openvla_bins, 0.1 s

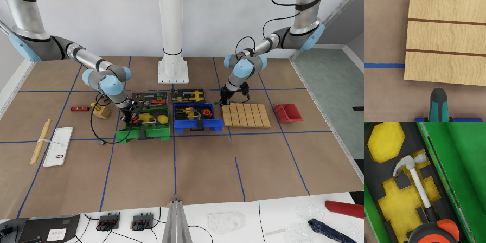R -315 -28 785, -5 42 91, -32 85 -41, 62. L 272 -130 840, -5 42 91, 5 91 -41, 25. Camera 807, 5 -42 -91

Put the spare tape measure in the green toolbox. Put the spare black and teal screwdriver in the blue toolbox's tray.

149 126 130 129 123 116 62 114 114 135 128 128 128 0
